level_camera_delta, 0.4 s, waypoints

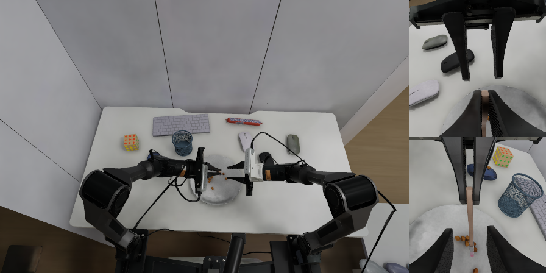R 100 863 345, -88 43 17, 4 -29 96, 30. L 50 851 344, 89 45 9, -6 31 -95, 5. Camera 1029, 0 86 50, 100 0 0

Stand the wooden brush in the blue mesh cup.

R497509497497500498501 L499507496496502501495
